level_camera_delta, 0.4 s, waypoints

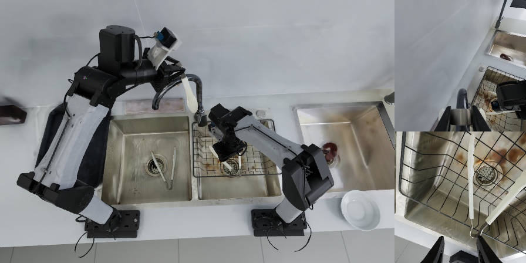R 103 799 216, -5 98 -22, 85 16 50, 42. L -57 487 392, 73 47 49, 53 6 -85, 26. Camera 885, -1 93 37, 100 1 0

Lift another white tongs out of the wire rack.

R507515499500496495501 L500504501504499501494
